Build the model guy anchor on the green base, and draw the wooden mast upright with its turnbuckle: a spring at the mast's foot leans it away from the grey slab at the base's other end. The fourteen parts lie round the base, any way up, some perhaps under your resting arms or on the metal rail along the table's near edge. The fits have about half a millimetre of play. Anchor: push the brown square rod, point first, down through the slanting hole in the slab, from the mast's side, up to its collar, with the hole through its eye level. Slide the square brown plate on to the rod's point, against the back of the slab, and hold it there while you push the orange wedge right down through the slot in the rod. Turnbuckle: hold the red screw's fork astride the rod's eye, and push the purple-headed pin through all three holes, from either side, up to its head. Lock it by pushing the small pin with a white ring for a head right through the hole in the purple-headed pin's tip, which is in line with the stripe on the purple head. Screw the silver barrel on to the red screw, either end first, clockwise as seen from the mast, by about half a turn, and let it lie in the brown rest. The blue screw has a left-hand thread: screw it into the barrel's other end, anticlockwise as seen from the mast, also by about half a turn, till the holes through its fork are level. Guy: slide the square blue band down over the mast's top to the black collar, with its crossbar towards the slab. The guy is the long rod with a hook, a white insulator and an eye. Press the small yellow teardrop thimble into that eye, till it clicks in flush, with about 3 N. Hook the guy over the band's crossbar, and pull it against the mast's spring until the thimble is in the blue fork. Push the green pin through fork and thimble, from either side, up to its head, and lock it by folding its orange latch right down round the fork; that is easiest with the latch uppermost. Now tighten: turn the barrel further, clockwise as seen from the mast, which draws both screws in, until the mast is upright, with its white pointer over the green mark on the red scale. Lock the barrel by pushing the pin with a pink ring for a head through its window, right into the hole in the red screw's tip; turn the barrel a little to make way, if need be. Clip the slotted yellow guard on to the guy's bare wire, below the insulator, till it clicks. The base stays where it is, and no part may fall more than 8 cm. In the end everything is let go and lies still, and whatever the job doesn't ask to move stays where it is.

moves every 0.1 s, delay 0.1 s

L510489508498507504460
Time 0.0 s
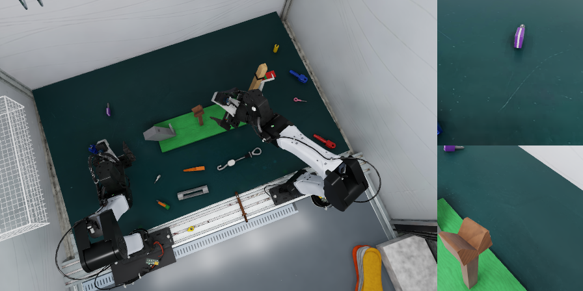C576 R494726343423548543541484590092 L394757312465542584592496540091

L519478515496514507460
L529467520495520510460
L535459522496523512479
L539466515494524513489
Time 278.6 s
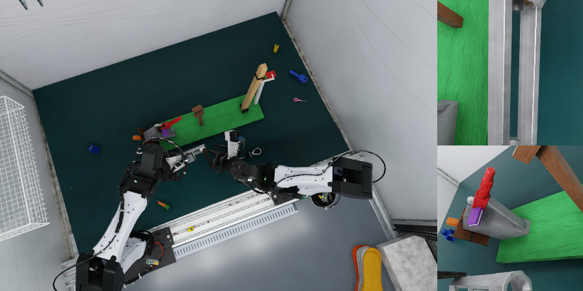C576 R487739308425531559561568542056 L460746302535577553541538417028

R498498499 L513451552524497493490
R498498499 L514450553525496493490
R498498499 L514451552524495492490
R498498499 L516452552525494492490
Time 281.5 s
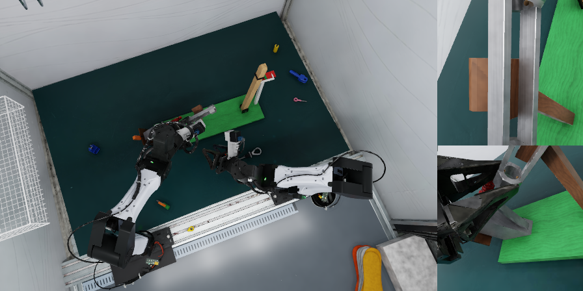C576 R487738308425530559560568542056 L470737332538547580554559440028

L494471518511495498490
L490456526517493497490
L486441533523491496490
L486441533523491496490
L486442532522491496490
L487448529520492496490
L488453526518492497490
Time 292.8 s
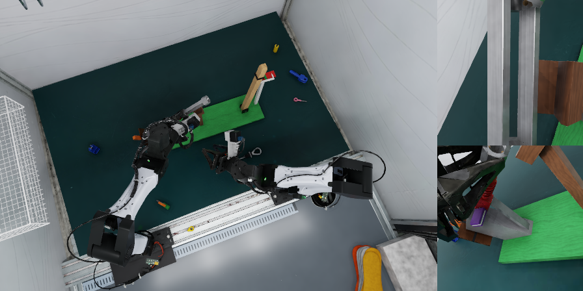C576 R487738308425530559560568542056 L466732337533539586559562449028

L499505497
L500503498
hold
hold
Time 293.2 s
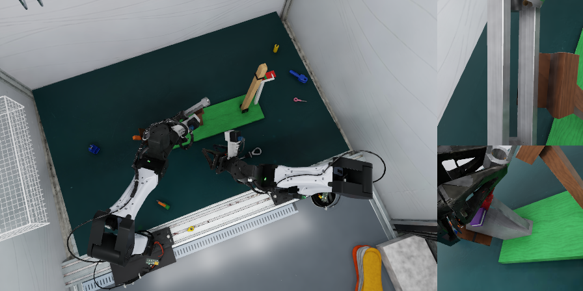C576 R487738308425530559560568542056 L466733336533540585559562448028

L498502499
L496503498
L495503498
L495502498
L495500499
L495500498
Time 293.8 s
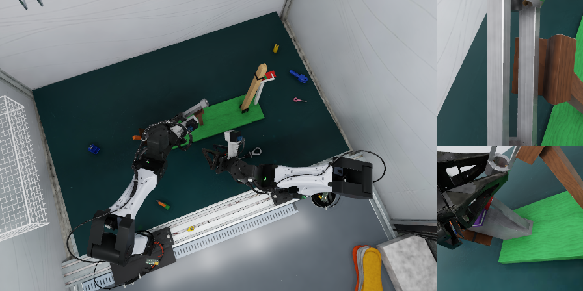C576 R487738308425530559560568542056 L464735335533541585559561447028

L496498499
L498497499
L499497499
L499496499
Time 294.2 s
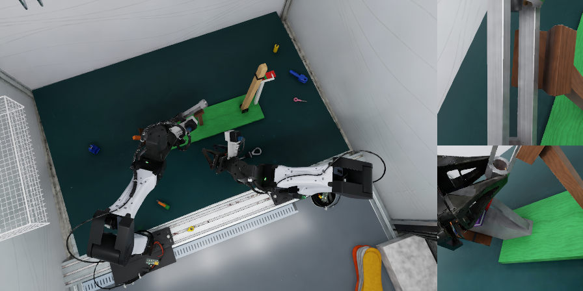C576 R487738308425530559560568542056 L463736335533541585559561447027

L499497499
L499496500
L499497499
L499496500
L499496500
L499496499
L499496500
L499496500
L499496499
L499496499
L499496500
L499496499
L499496500
L499496500
L499496500
L499496500
L499496500
L499496499
L499497499
L499497500
L499497500
L497498499
L494500498
L493500497
L492501496
L491502496
L491502496
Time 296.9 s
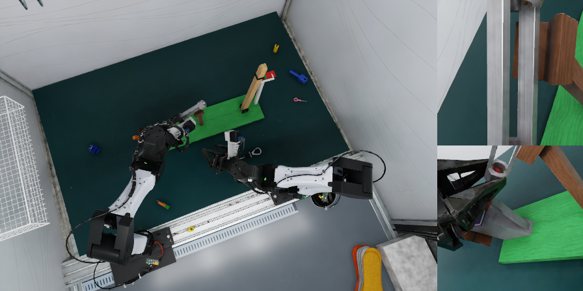C576 R487738308425530559560568542056 L462737335534540585559561447027

L491502496
L491503495
L492503495
L491504494
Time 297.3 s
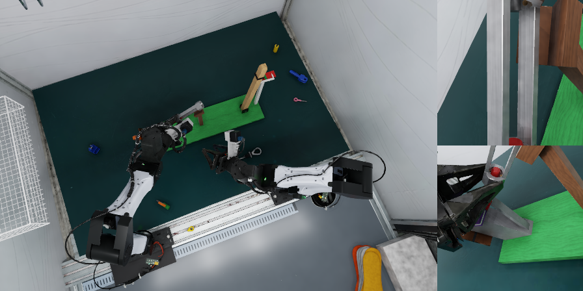C576 R487738308425530559560568542056 L460737334534539585559562448027

L490504495
L491504495
L494503496
L496502497
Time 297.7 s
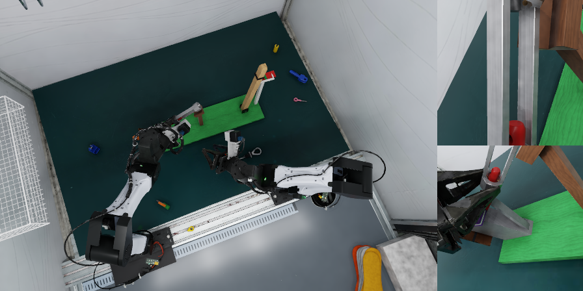C576 R487738308425530559560568542056 L458738334534539585559562448027

L497501497
L497501497
L497501497
L498501497
L498501497
L498501498
L498501498
L498501498
L498501498
L498501498
L498501498
L498501498
L498501499
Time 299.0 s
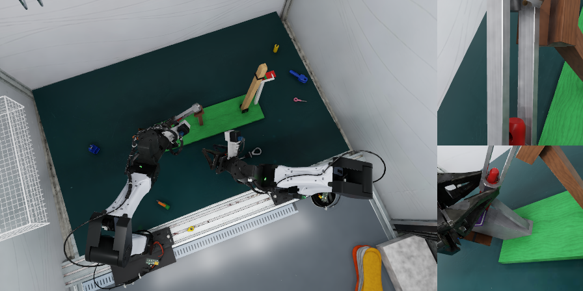C576 R487738308425530559560568542056 L457738333534539585559562448027

L498502499
L498502500
L498502500
L498502500
L498502500
L498502500
L498502500
L499502500
hold
L499502499
L499502499493504498490
L499502499486507497490
L499503499481511495490
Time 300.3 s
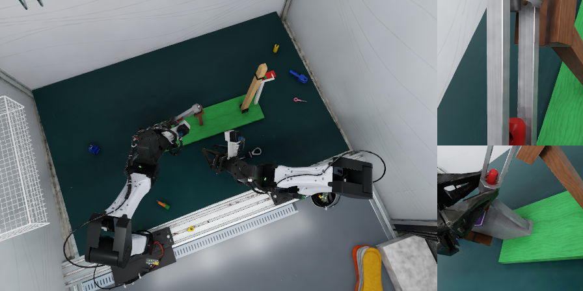C576 R487738308425530559560568542056 L457738333536541584559560446027

L501505498477512495490
L503508497476513494490
L503509498476514494490
L503509497476514494490
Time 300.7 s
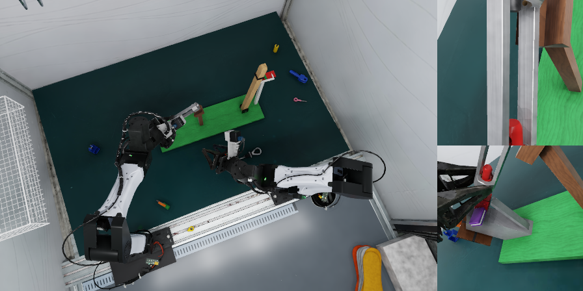C576 R487738308425530559560568542056 L456737333547554570555544429028

L503508497476514494490
L502507496476514494490
L501507496476514493490
L501506496477514493490
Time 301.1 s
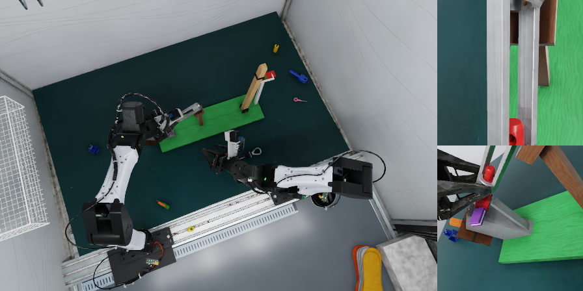C576 R487738308425530559560568542056 L456737334558565549547522415028

L502505495477514493490
L502505495477513493490
L502504495477513492490
L501504495477513492490
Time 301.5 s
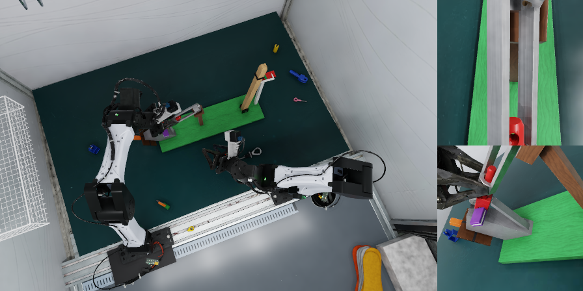C576 R487738308425530559560568542056 L456738334567570525537498407028

L501503494477513491490
L501503494484509493490
L501503495491505495490
L501503496496502497490
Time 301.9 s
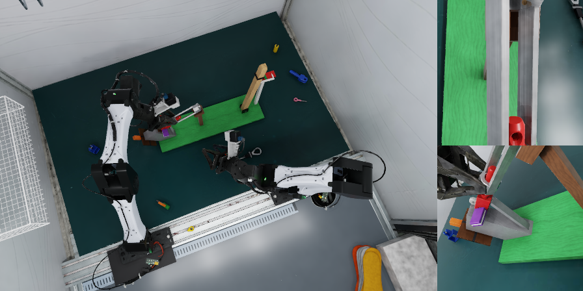C576 R487738308425530559560568542056 L456738334573569504526478406028

L501503497497501497490
L501503498496501497537
L501503498496501497537
L501503497496501497530
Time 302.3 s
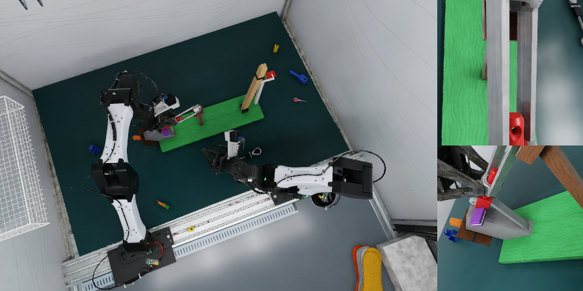C576 R487738308425530559560568542056 L456738334573569504525479406047

L504505496495501497500
L506506495495502497500
L507506495494502497500
L507506495494501497500
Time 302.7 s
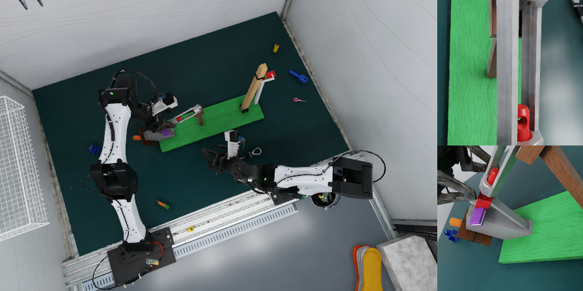C576 R487738308425530559560568542056 L455737335573569505525480405063

L507505495501499501500
L507504496507496506500
L505500496513493510500
L504488503520491512500
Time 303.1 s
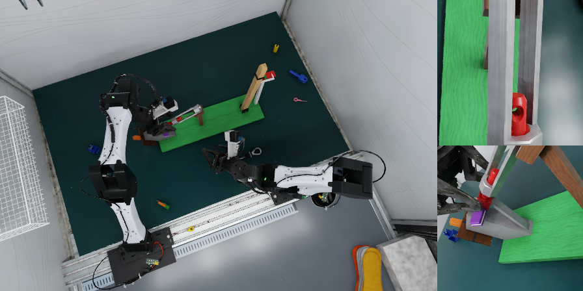C576 R487738308425530559560568542056 L454741332570571507529481406063

L506484508523490513500
L505488510523489514500
L504495511521488514500
L503497512520487514500
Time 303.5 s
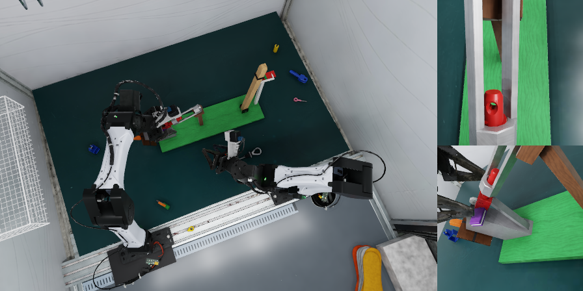C576 R487738308425530559560568542056 L455737329557577528538505408063

L503497512520486514500
L503494512521486514500
L504493512522485514500
L503492513522484513500
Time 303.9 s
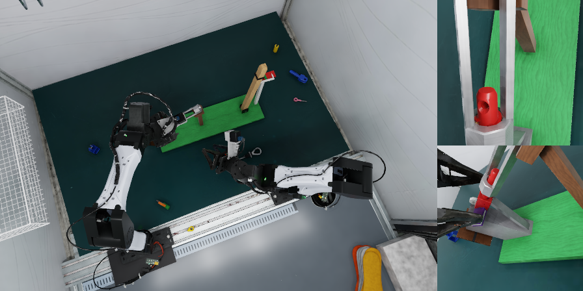C576 R487738308425530559560568542056 L455738328540579547546528415063

L503492514522483513500
L502492514522482512500
L501491514523481512500
L500490514523481511500
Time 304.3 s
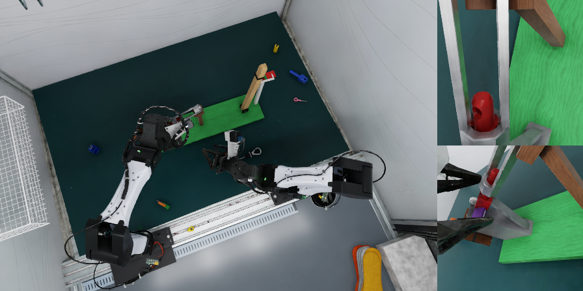C576 R487738308425530559560568542056 L457740328520573565550550429063

L500489514523480511500
L500488514524480510500
L500488514524480509500
L499489514524479509500
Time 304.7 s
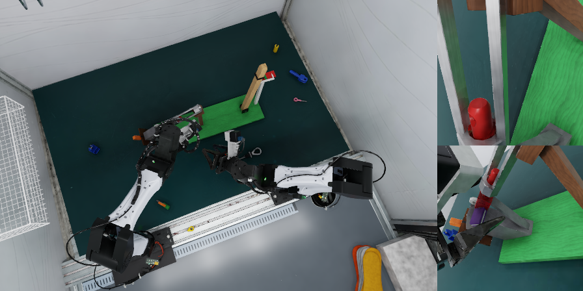C576 R487738308425530559560569542056 L458741328499562579551568447063

L498490514524478508500
L498496514523478508500
L497500512520480507500
L496498511519481506500
